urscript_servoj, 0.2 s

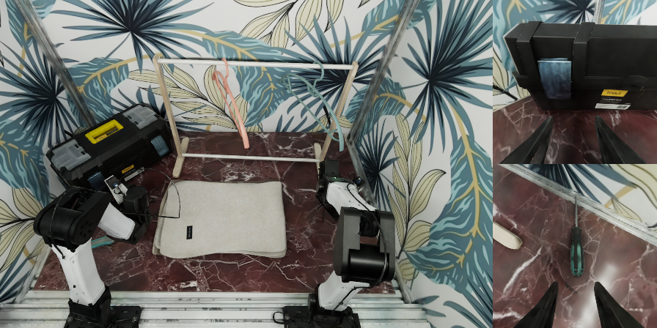R joints -7 92 56 -34 23 50, 332 -410 69, 25 -43 -87, -87 -49 -1, 48. L joints -13 111 30 62 -58 -17, 389 360 75, 68 71 -19, 72 -69 2, 58. Camera -144 -86 884, 63 -1 -77, 0 -100 1
servoj([-0.1157, 1.5979, 0.9765, -0.5946, 0.4030, 0.8711]) # right
rq_move(117) # right
servoj([-0.2255, 1.9306, 0.5237, 1.0837, -1.0090, -0.3018]) # left
rq_move(89) # left

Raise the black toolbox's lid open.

rq_move(116) # right
servoj([-0.2135, 1.9841, 0.4985, 1.2713, -1.0396, -0.1924]) # left
rq_move(87) # left
